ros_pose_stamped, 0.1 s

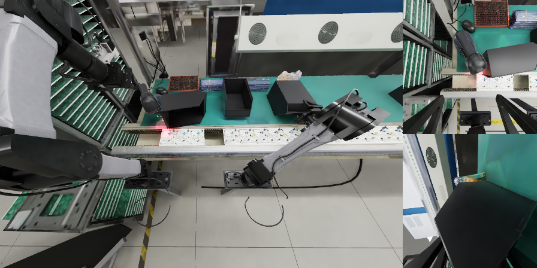R 363 -578 91, 100 0 -7, -7 3 -100, 70. L 274 270 300, 47 -1 -88, 0 -100 1, 92. Camera -99 -27 565, 52 1 -85, 0 -100 -2
right_pose: {position: {x: 0.3629, y: -0.5785, z: 0.0909}, orientation: {x: -0.511, y: 0.525, z: -0.475, w: 0.487}}
right_gripper: {position: 0.0703}
left_pose: {position: {x: 0.2736, y: 0.2703, z: 0.3000}, orientation: {x: 0.970, y: 0.004, z: 0.241, w: 0.007}}
left_gripper: {position: 0.0920}

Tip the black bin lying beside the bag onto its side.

right_pose: {position: {x: 0.3639, y: -0.5833, z: 0.0893}, orientation: {x: -0.505, y: 0.535, z: -0.482, w: 0.477}}
right_gripper: {position: 0.0672}
left_pose: {position: {x: 0.2735, y: 0.2703, z: 0.3001}, orientation: {x: 0.970, y: 0.004, z: 0.242, w: 0.007}}
